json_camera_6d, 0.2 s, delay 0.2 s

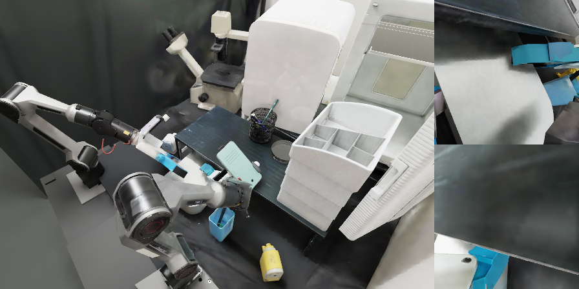R -13 124 878, -15 2 99, 66 74 9, 95. L -113 94 875, 83 48 29, 28 11 -95, 120. Camera 789, 0 -69 -72
{"right": {"position": [-0.013, 0.124, 0.878], "rotation": [0.734, -0.668, 0.124, 0.663, 0.744, 0.087], "gripper": 0.095}, "left": {"position": [-0.113, 0.094, 0.875], "rotation": [0.487, -0.872, 0.046, 0.279, 0.105, -0.955], "gripper": 0.120}}

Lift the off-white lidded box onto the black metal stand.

{"right": {"position": [-0.047, 0.121, 0.880], "rotation": [0.730, -0.659, 0.184, 0.642, 0.752, 0.146], "gripper": 0.094}, "left": {"position": [-0.096, 0.091, 0.854], "rotation": [0.457, -0.888, 0.047, 0.245, 0.075, -0.967], "gripper": 0.120}}
